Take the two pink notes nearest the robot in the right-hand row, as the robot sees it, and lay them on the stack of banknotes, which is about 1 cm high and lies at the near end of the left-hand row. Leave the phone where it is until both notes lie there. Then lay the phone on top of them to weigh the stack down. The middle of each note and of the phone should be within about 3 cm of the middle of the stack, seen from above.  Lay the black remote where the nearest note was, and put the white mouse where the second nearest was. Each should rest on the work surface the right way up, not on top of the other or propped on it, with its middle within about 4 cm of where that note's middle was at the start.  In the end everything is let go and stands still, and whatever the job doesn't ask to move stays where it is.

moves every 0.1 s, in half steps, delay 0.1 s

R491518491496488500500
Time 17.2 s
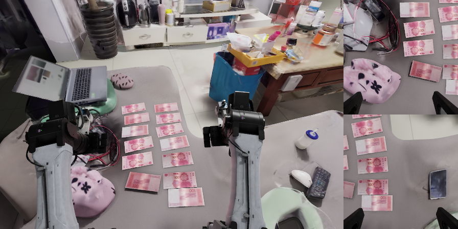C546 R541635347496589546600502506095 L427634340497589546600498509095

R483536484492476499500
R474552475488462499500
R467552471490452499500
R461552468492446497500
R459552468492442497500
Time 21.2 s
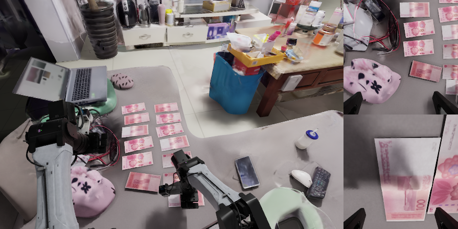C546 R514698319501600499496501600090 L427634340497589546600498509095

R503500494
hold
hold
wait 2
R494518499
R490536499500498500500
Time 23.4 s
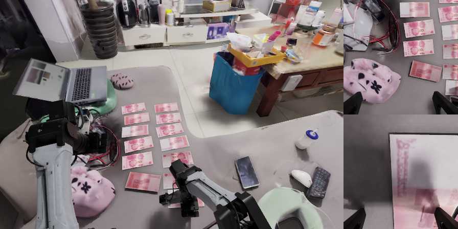C546 R514705313504600497493503600090 L427634340497589546600498509095

R487480529501502506500
R491488527
R492490523
R490490519
R490488515503500506500
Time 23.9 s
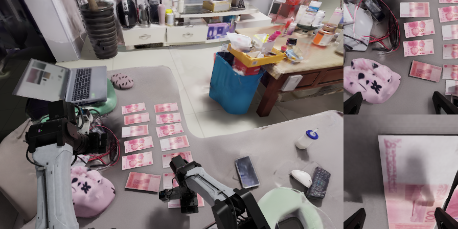C546 R514703316504600497494503600090 L427634340497589546600498509095

R491490513504502504500
R491490513504502504500
R491490513504502504500
R491492511
R493494507
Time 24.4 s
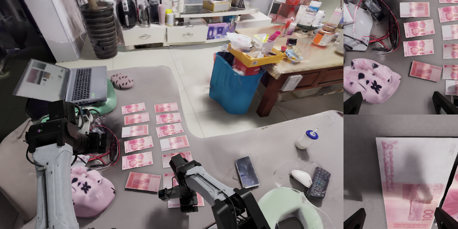C546 R513702317502600498494502600090 L427634340497589546600498509095

R498498504
hold
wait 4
R495500506
R491502511
R489506511
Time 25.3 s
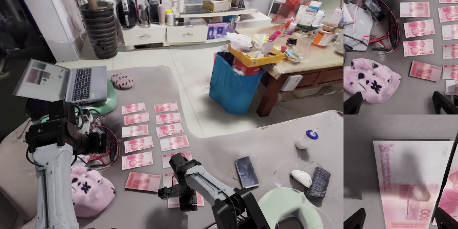C546 R512702318502600498494502600090 L427634340497589546600498509095

R489508511
R491510507
R493512507
R493516505
R496518502
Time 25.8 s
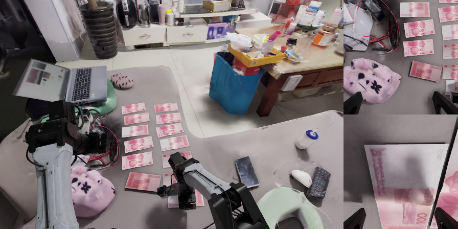C546 R512703320502600498495502600090 L427634340497589546600498509095

R496522498
R499524494
R501522492
R501518492
R501514492
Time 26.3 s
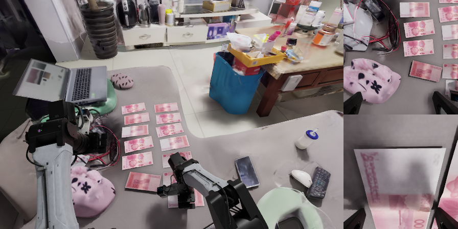C546 R511705321501600499495501600090 L427634340497589546600498509095

R501512490
R501512488
R501512488
R501510490
R500504496
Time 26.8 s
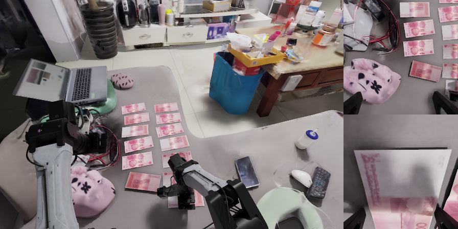C546 R511706320501600499495501600090 L427634340497589546600498509095

R500504496
R500504496
R500504496
R500504496
R500504496
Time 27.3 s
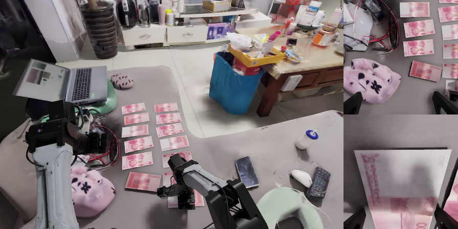C546 R511706320501600499495501600090 L427634340497589546600498509095

R500504496
R500504496
R500504496
R500504496
R500504498498500500495
R500506498498500500495
R500506500498500500494
R502506500498500500494
R502506500498500500494
R502506498498500500494
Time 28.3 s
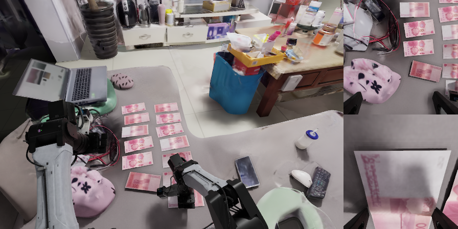C546 R511706320501600499495502600080 L427634340497589546600498509095

R502506498498500500494
R502506498498500500494
R502506498498500500494
R502506498498500500495
R502506498498500500495
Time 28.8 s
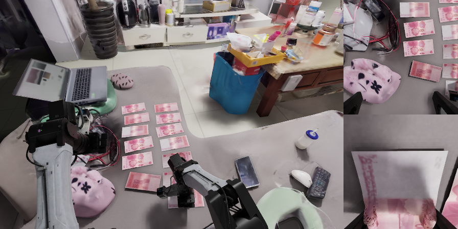C546 R511706320501600499495502600076 L427634340497589546600498509095

R502506498498500500507
R502506498
R502506498
R502506498
R500478498
R500450498498502500500
R477424508498506500500
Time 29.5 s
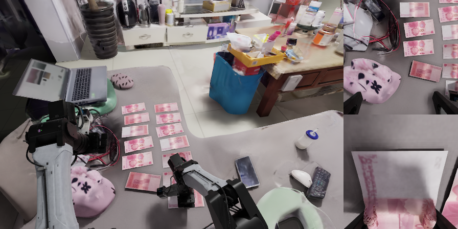C546 R511706319502600497495503600076 L427634340497589546600498509095

R452402521502510500500
R431420529502510502500
R427452523498512500500
R430482519494516495500
R448486513496514496500
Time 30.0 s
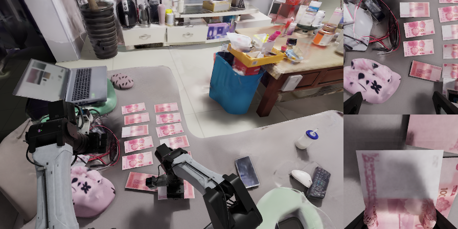C546 R498695325501600498497502600076 L427634340497589546600498509095

R443482525500514500500
R437478532502514500500
R422480538502514500500
R437482528502512500500
R441482526502512500500
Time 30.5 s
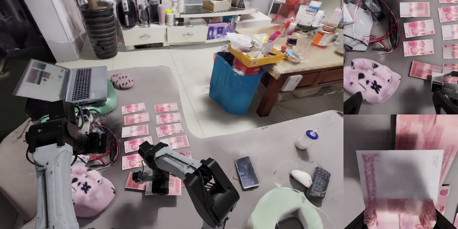C546 R484695330502600497503503600076 L427634340497589546600498509095

R439480528502514500500
R422480536502512500500
R439484528502510500500
R449494523500510500500
R460500518500510500500
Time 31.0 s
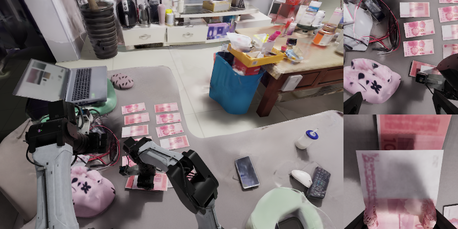C546 R471695336502600498508502600076 L427634340497589546600498509095

R456504520500510500500
R458504518502508500500
R464500517502506502500
R477500514
R485502513
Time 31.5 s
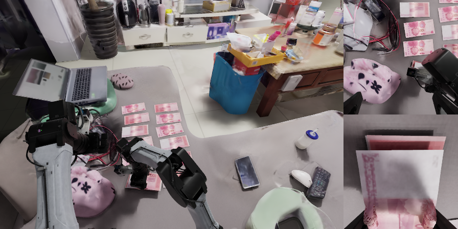C546 R465699337503600496512503599076 L427634340497589546600498509095

R489504513
R489506511
R491508509
R495512508
R498512504
